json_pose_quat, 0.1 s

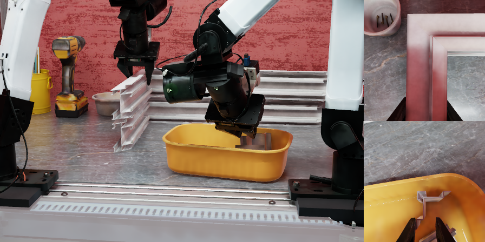R 160 -132 75, 66 -28 -70, -36 -93 3, 23. L 424 125 131, 45 2 -89, -2 -100 -3, 37. Camera -870 -114 351, 96 10 -24, 10 -99 0
{"right": {"position": [0.160, -0.132, 0.075], "rotation": [0.083, 0.907, -0.164, 0.378], "gripper": 0.023}, "left": {"position": [0.424, 0.125, 0.131], "rotation": [0.011, -0.973, 0.013, -0.230], "gripper": 0.037}}

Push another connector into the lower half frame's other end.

{"right": {"position": [0.163, -0.129, 0.063], "rotation": [0.069, 0.911, -0.171, 0.369], "gripper": 0.022}, "left": {"position": [0.429, 0.123, 0.129], "rotation": [0.011, -0.973, 0.011, -0.230], "gripper": 0.000}}
